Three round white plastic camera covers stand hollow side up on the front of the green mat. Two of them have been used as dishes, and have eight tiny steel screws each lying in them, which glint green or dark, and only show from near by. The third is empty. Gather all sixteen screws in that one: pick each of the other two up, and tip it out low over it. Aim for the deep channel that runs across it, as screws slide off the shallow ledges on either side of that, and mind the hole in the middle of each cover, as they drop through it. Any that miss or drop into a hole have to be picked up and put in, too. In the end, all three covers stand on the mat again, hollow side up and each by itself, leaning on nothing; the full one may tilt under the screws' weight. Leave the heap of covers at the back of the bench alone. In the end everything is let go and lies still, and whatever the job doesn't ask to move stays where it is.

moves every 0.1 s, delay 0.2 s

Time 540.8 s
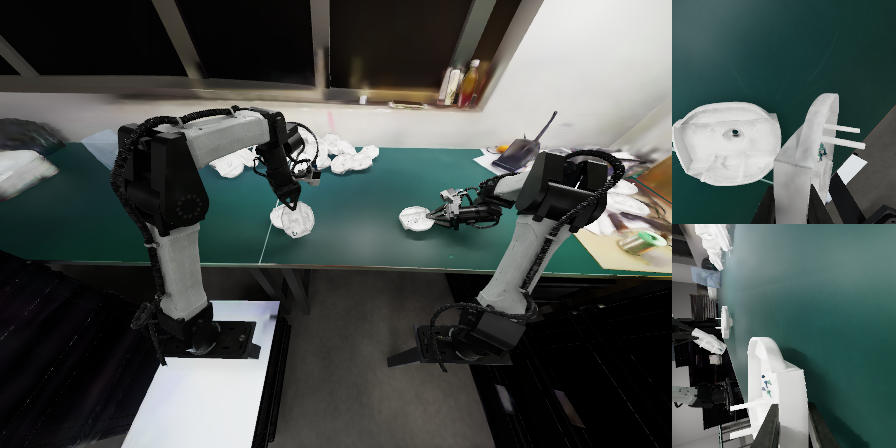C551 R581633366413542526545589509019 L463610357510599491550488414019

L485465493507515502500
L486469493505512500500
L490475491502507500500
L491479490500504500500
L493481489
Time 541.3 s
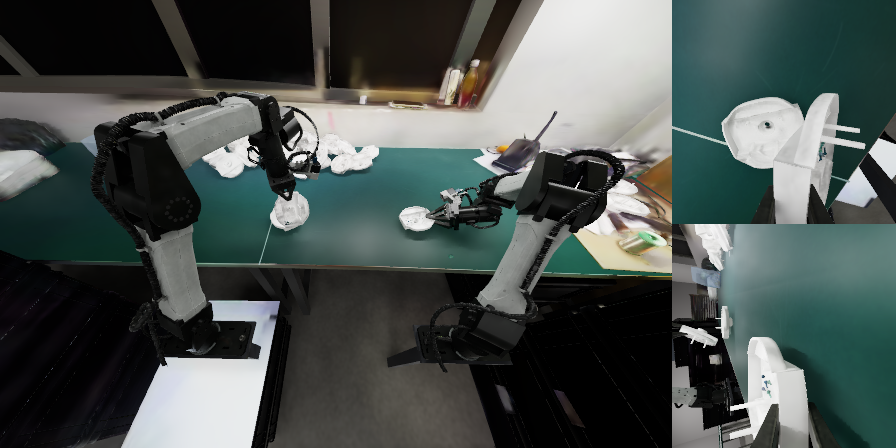C551 R581633366413542526545589509019 L461604360507600501534499406019

L494481488
L494482488
L494483487
L494485486
L494488485497500500500
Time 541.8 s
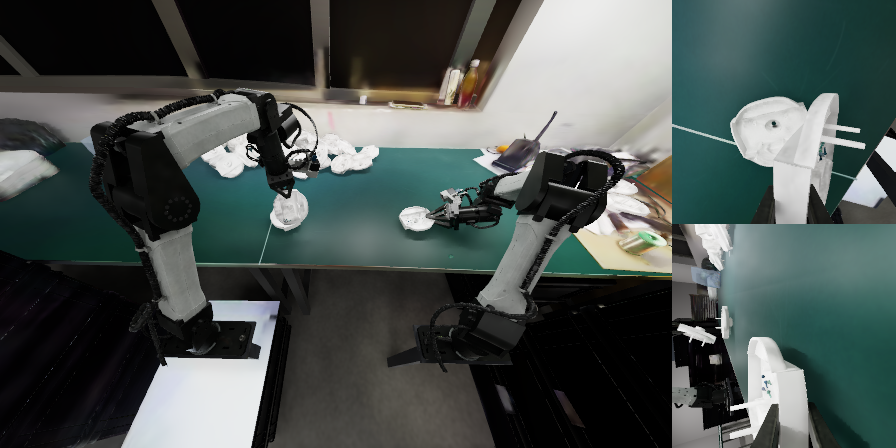C551 R581633366413542526545589509019 L460602361507600503532501405019

L495494487496500500500
L496500491496500501500
L498503494496500501500
L501504497
L502504500
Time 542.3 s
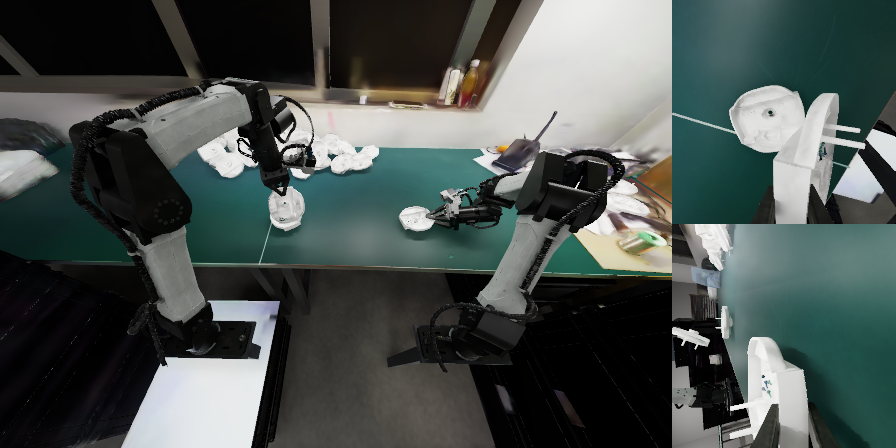C551 R581633366413542526545589509019 L458598358507600503532500405019

L502504501
L502504502
L502504501
L502504501
L502504501
L502504501
L502504501
L502504501
L502503501
L502501501
hold
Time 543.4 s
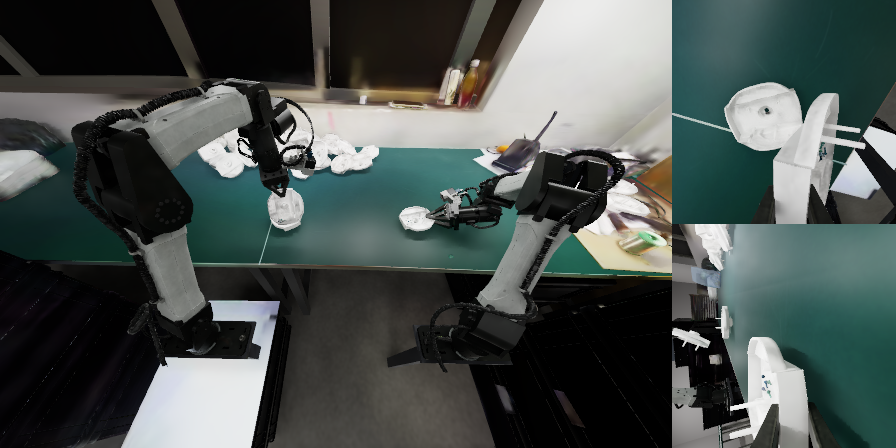C551 R581633366413542526545589509019 L458599358506600501532499405019

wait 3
L500497508504504499500
L499495515507509498500
L498492527511515497500
L495490538515518496500
L491491545517519495500
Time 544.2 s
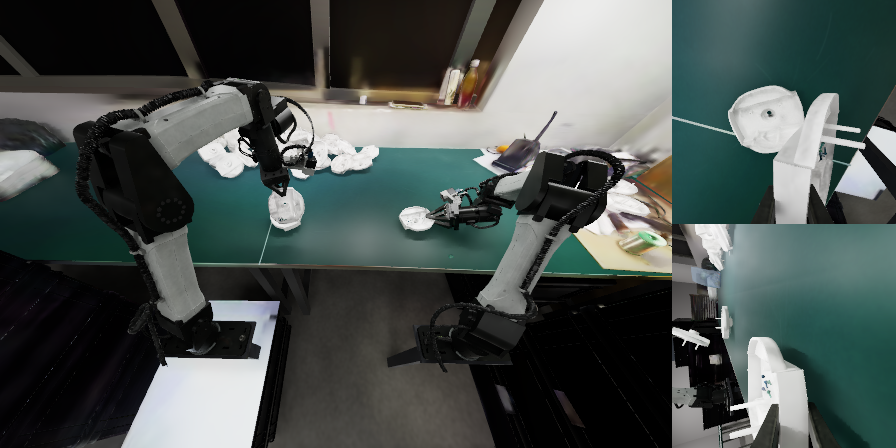C551 R581633366413542526545589509019 L458598359507600503527501404019

L490494548517519494500
L491496546516518494500
L493497544516517494500
L495496541517515495500
L496494540519512496500
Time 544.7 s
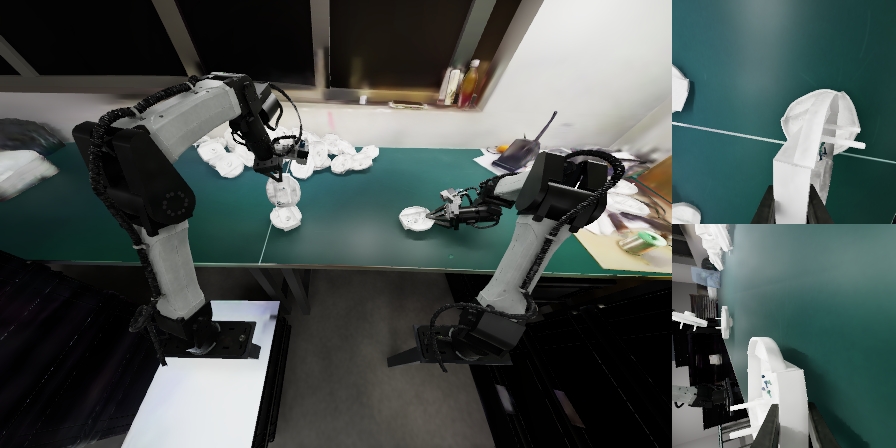C551 R581633366413542526545589509019 L454596374516597516509515402019

L498492530523507497500
L498493520526503498500
L498492504526501499500
L499476501531500498500
L499468502533499499500
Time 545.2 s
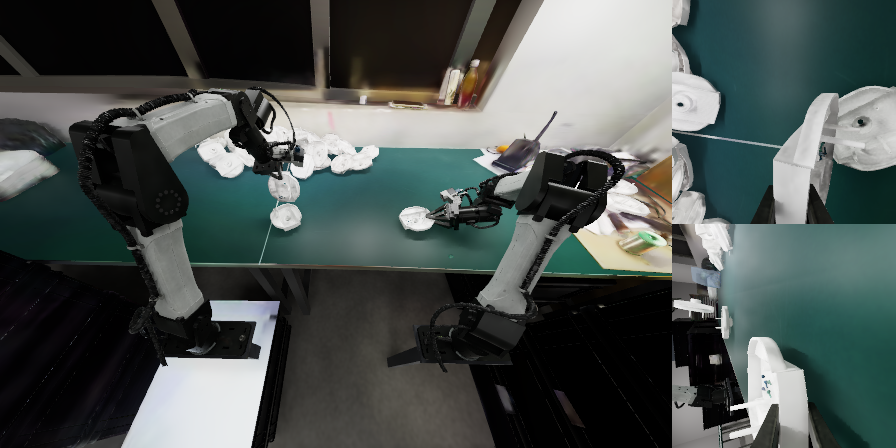C551 R581633366413542526545589509019 L452602381521594528499529404019

L499472502533498499500
L500479501530498500500
L499485500528498500500
L498485500526497501500
L498483501524497500500
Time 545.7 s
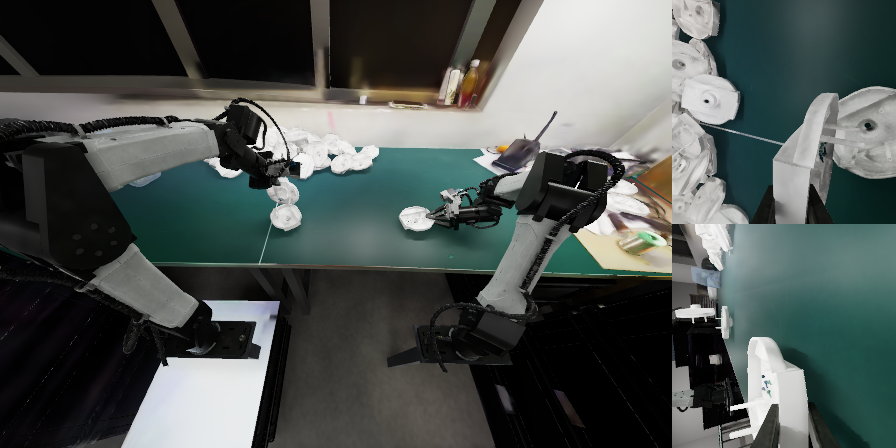C551 R581633366413542526545589509019 L452601375524584549499551414019

L498479504521497500500
L497480505518497500500
L497482504514498500500
L496486501512498501500
L497487500510498501500
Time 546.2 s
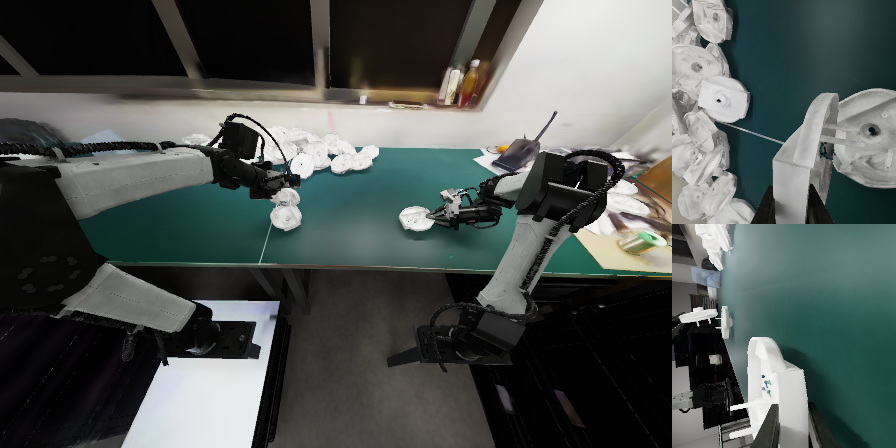C551 R581633366413542526545589509019 L452603371525576560499562421019

L497489499509498501500
L497488498509498501500
L496487499509498501500
L496486501509498501500
L497484504510498501500
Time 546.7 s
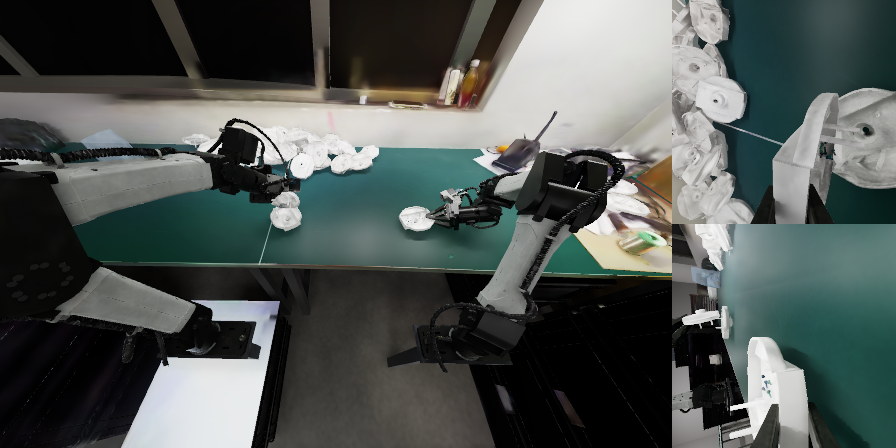C551 R581633366413542526545589509019 L452605369524576560499562422019

L497485504510498501500
L497485504509498501500
L496485503509498501500
L497485504508498500500
L498489504506498500500
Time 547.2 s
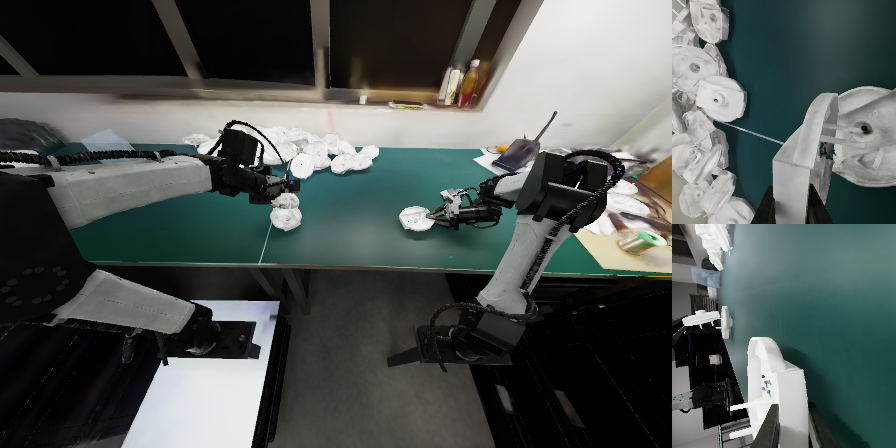C551 R581633366413542526545589509019 L452603369524575562498564423019

L499495503503499500500
L500501501
L500502500
hold
hold
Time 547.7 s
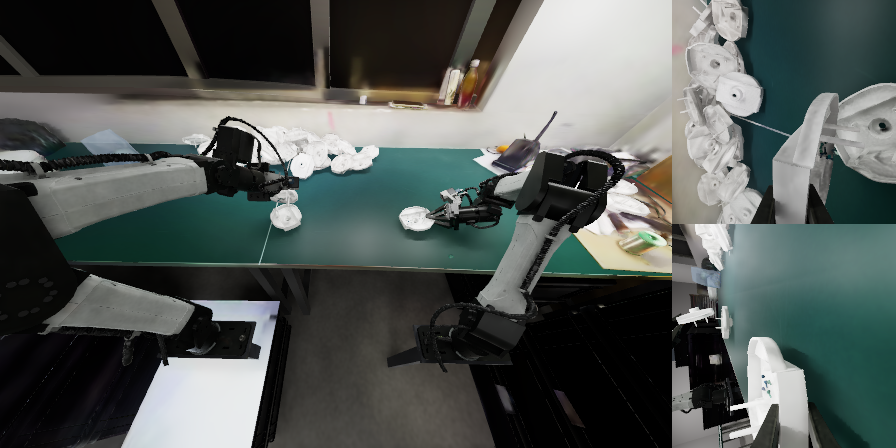C551 R581633366413542526545589509019 L451600370523571567499569427019

hold
L501497503505500499500
L502493506510499499500
L501493504514499499500
L501491503517499498500
L500491501518499498500
L500492501517499498500
